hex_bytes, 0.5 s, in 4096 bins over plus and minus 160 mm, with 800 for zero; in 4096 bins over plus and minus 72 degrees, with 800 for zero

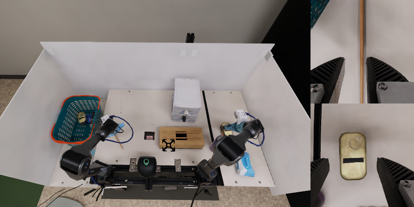R 490 929 448, -1 91 41, 100 0 2, 71. L -278 979 431, -20 95 25, 83 3 56, 29. Camera 1178, 0 83 56, 100 0 0

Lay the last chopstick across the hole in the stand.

8008008008008008003A978D7FF97980180B806AE3
